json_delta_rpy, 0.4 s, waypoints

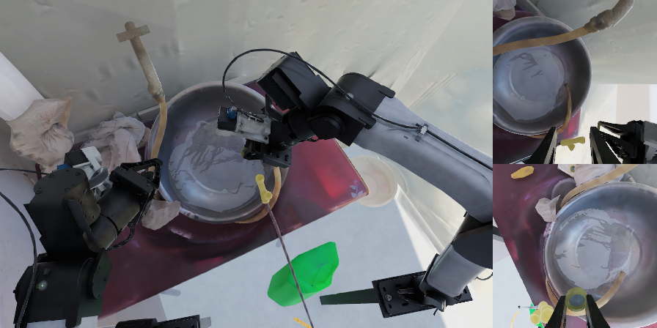R 311 43 230, 17 55 -82, 97 -25 4, 20. L 285 224 265, 76 -43 -49, 25 -50 83, 34. Camera 36 98 771, 42 -7 -91, -17 -98 0

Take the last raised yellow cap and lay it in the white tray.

{"right": {"position": {"x": -15.0, "y": 72.3, "z": 18.6}, "rotation": {"roll": 8.4, "pitch": 0.7, "yaw": 24.7}, "grip": 0.18}, "left": {"position": {"x": 4.0, "y": -64.3, "z": 2.7}, "rotation": {"roll": -2.2, "pitch": -3.4, "yaw": -12.1}}}
